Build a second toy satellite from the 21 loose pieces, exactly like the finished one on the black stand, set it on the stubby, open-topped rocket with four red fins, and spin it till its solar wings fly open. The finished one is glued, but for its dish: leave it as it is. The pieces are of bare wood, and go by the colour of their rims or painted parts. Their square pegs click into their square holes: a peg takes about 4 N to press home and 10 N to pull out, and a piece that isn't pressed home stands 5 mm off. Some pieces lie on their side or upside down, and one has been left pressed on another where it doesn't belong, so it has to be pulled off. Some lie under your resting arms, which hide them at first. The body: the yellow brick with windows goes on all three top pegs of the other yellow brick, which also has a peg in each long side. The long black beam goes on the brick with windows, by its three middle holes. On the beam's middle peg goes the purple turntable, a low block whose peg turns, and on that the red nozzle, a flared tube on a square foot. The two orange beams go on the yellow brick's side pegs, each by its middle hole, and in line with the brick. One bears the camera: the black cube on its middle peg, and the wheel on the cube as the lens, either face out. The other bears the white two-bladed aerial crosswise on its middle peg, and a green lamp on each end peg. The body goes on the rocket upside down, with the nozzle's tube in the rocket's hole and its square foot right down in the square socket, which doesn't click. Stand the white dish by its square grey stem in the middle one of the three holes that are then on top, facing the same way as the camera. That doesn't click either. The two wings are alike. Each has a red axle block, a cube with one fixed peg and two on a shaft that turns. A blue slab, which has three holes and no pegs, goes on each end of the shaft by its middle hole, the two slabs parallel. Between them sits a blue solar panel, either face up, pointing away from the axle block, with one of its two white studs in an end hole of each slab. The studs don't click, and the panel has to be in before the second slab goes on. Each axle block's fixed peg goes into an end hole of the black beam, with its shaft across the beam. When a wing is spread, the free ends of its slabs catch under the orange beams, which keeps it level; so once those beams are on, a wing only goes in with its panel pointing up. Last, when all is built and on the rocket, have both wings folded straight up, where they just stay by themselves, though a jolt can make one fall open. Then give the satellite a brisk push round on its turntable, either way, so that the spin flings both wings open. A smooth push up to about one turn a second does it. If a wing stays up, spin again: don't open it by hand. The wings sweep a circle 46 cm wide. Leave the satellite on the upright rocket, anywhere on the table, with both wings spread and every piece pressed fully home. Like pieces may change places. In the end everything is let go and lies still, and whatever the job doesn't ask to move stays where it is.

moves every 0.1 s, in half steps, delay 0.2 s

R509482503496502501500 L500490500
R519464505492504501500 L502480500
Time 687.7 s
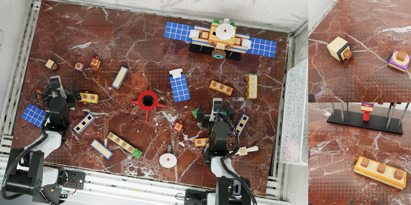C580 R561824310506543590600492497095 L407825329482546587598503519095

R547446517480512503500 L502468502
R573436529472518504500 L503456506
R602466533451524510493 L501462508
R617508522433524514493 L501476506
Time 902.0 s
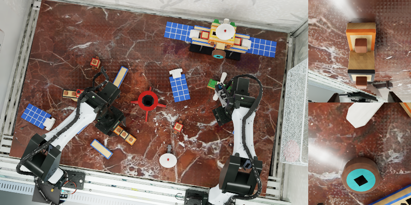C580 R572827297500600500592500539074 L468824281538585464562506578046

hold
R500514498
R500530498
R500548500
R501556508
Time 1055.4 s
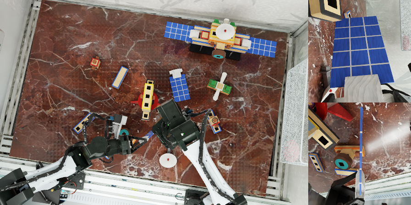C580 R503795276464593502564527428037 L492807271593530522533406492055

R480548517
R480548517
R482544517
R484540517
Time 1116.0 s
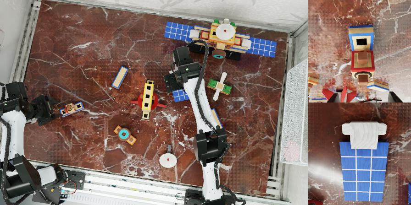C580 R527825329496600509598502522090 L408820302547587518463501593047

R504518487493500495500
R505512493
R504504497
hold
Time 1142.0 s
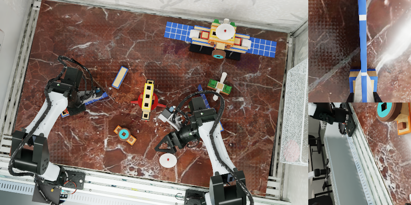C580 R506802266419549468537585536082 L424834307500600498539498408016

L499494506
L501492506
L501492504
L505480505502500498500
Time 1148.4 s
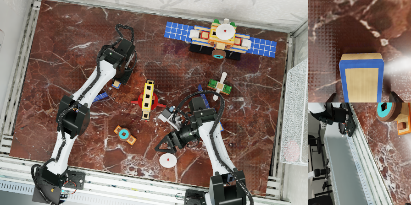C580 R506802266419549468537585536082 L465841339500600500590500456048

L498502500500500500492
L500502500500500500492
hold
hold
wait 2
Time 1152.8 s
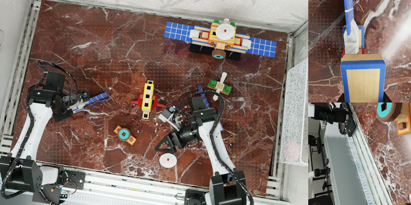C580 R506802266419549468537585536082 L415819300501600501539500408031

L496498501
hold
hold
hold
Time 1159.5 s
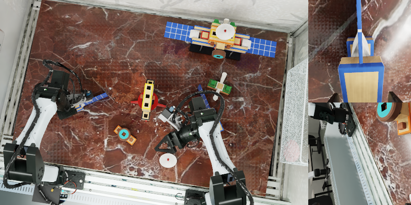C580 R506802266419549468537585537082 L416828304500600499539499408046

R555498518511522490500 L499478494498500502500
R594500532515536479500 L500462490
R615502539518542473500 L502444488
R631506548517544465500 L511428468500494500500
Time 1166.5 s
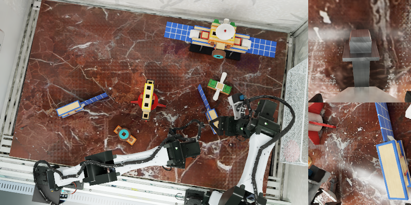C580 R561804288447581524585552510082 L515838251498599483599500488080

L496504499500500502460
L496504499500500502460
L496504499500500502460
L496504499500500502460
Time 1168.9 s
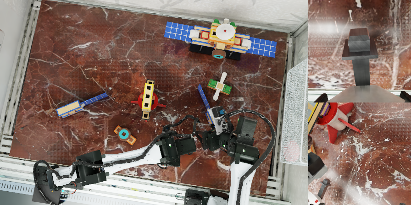C580 R541800280446571544582535544068 L507821253503598479600497499069

R409460512588468507491 L441372523465446467490
R409454512589468511494 L453386525462442463490
R409448516588468517491 L471402533459440458490
R409442516588468521494 L486408541456438452490
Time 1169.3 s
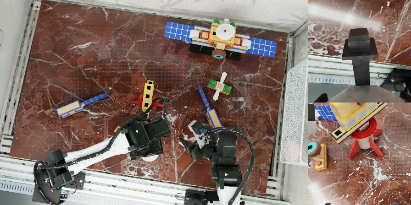C580 R526798276434551556570514570057 L493803259521593470595487529069

R418444519580474522492 L515414558455440446490
R426444520572478523495 L537414571454442440490
R443446525558486521500 L557416582456452438490
R455452525547494517500 L564412587458460438490
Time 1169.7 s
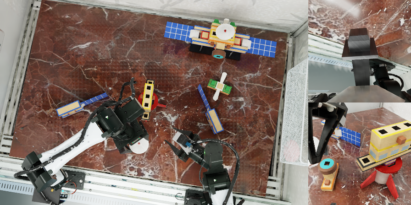C580 R511796276420526554554492584047 L489796269547581464576484563069

R473452522535500515500 L558412574467472442490
R487452518528504512500 L550420563472482448490
R497462521520508509500 L540428538485492458490
R497472519513508508500 L532434521493498467490
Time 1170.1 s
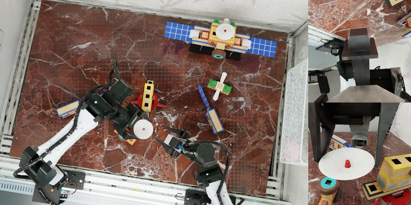C580 R504793278415514551549483586047 L494790281569563463557485581069

R499478516509508507500 L526444510500502474490
R500478516509510507500 L522450509503502477490
R504478516507510505500 L520454509503502479490
R504480516507510505500 L518454509503504481490
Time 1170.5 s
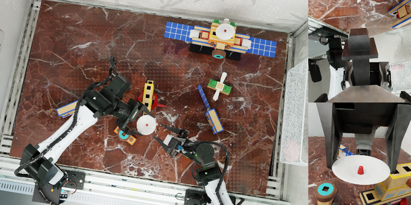C580 R503792279415511551549481585047 L495788282573557463554485583069

R504482516507510505500 L513460508503504483490
R504482514507508505500 L509474507502502488490
R504484512505508505500 L502494502
R503488508503504504500
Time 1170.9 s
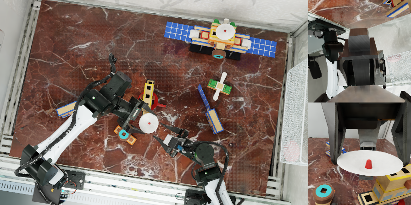C580 R504791280416510553550480584047 L498782283577551463553480582069

R503494504 L498504500
L498506498
L498506498
L498506498
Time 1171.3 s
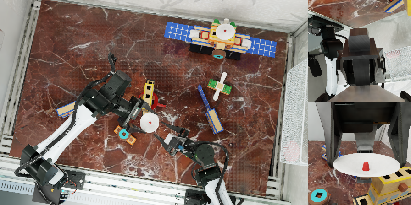C580 R504789281417508555552480583047 L498782284578550463553479582069

L498506498
L498504498
L498504500
hold
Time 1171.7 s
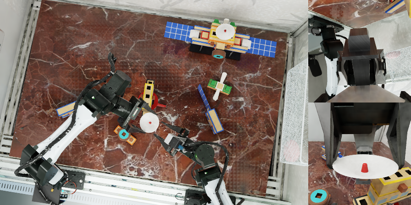C580 R504789281417508555552480583047 L498782283578550462553479582069

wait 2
R491502507
R482502513498500500500
R473500522
R469496523498502502500
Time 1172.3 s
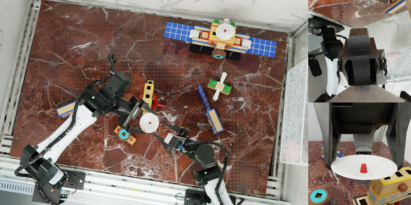C580 R503790281416509554552481583047 L498782283578550462553479582069

R469492525
R471492525503506504500
R473492524505506503500
R475492524505504503500
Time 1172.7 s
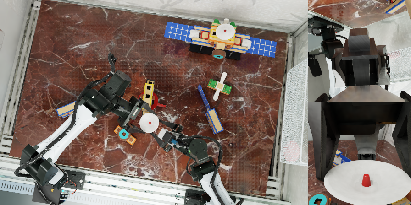C580 R497791285416510553551483584047 L498782284578550462553479582069

R481490521505504503500
R484488517505504503500
R489490510505504503500
R495492507
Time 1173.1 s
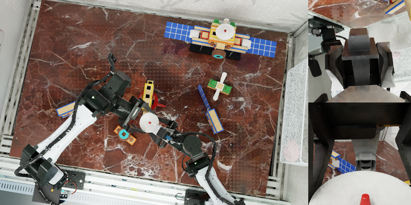C580 R494791288416510554552482584047 L498782284578550463553479582069

R499494504502502502486
R500494502502502502486
R500494502502502502493
R500496502
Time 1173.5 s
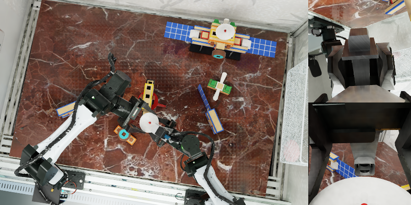C580 R493791288417509554552482583033 L498782284578551463553480582069

R500496500
hold
R500500500500500500488
R500500500500500500488
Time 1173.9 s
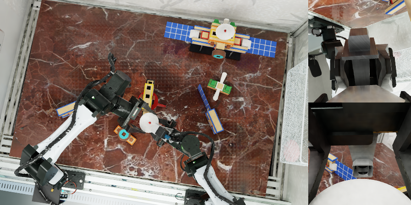C580 R493790288417508555553482583033 L498783284578551463553480582069

R500500500500500500493
hold
hold
hold
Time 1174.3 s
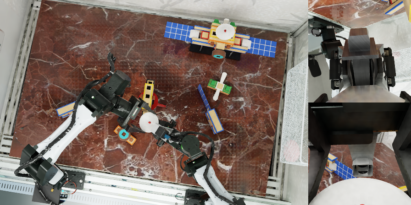C580 R493790289417508556554482582022 L498782284578550463553480583069

R500498498500498500478
R500498498500498500478
R500496500502500500489
R500496500502500500490
R500496500502500500490
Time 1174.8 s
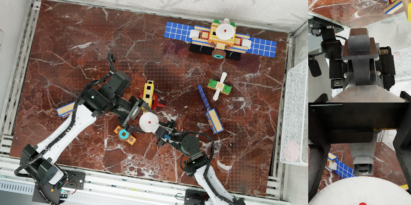C580 R493791288417509555553482583011 L497782284578550463553479582069

hold
R500496500
hold
hold
R500496500
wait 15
L500500500500500500517
L500500500500500500517
L500500500500500500515
R502506500
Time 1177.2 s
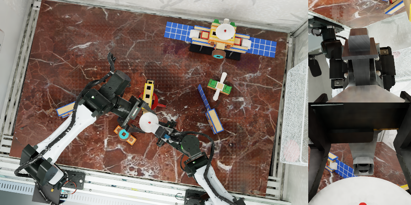C580 R493790288417508555553481583011 L497783284578551463552480583084

R502518500494500499490 L502496498
R502518500492500499490 L502496498
R502518500494500499490 L492492499
R502518500494500499490 L484488500
R502518500494500499490 L466474503504504497500
R502516500494500499490 L451460510507502495500
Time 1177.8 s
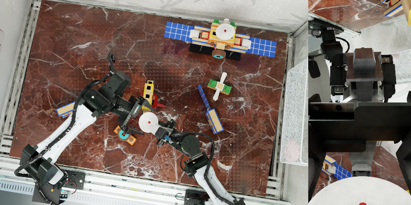C580 R493788289417506555553480582011 L497783284577552463552481583084

R510484511489500483490 L424476518516496498500
R517450520487498466490 L402500519523492503500
R525428541475490445490 L378532521534484509500
R528430550465482431490 L364556525543478516500
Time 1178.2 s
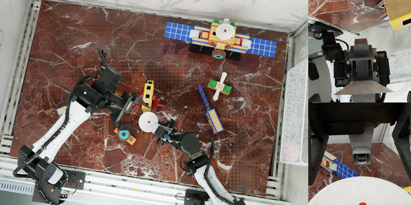C580 R493787291418513555553481583011 L487782289579553469549477584084

R530488548443470420490 L357572532550474523500
R533548543422460413490 L359576542555474526500
R538582535414452418490 L366574547555474530500
R542580526414446430490 L370572547552476532500
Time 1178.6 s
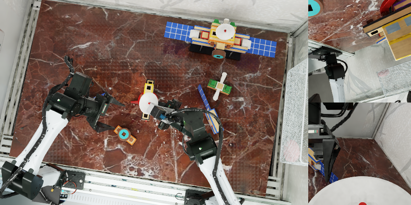C580 R495769305421536551543473586011 L464792291576565490538468587084

R541580504425450449490 L393558539545482529500
R537588480434454464490 L412544536539486526500
R530574449448466478490 L449524526529494520500
R521544426464476489490 L473508518520500513500
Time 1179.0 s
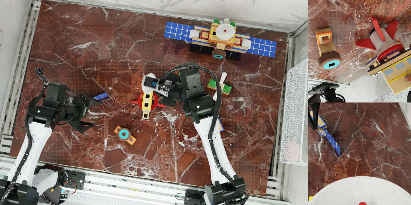C580 R499777319430566526523487596011 L446803296566574512531458585084

R511498429482484499490 L488500514515502508500
R506478448493488505490 L491498509511502504500
R505474457495492505490 L493496507509502503500
R504474461495494507490 L493496507509502503500
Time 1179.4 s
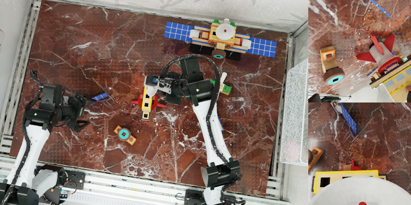C580 R502785314433573512516498599011 L443804297562576517532455583084

R503476465495494505490 L495496505509502503500
R503480467493496505490 L498496502
R503482467493496505490 L498498502
R503480469493496505490
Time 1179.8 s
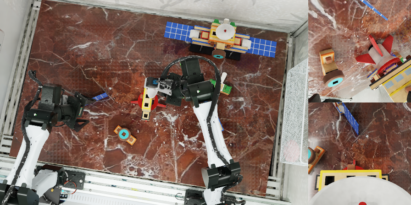C580 R502784313433573512515497599011 L443804298562577519534453581084

R502482473495496505490 L500504498
R501488480497496505490 L500504498
R500494488
R499500496
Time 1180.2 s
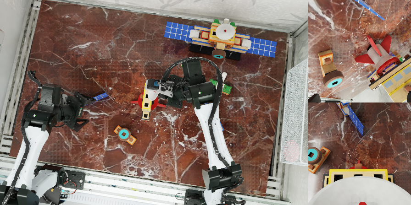C580 R503781309431572510513499599011 L442804298561577519534452581084

R500504500
R500504502
R500504502
R500504502
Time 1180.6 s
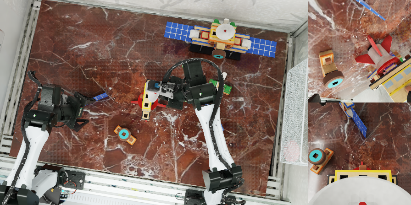C580 R502781308430571509512500599011 L442804298561577519534452581084

R500504502
R501504504
R501502504
R501502504
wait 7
R486508504
R474514504
R464522504
R456526503
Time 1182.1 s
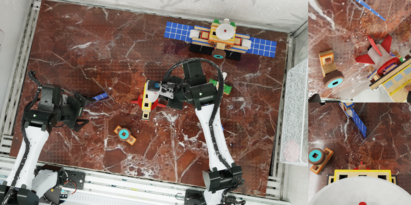C580 R502781309430571509513499599012 L442804298561577519534452581084

R461538508495502497490
R468548513493502495490
R480548515493504495490
R488546514493504493490
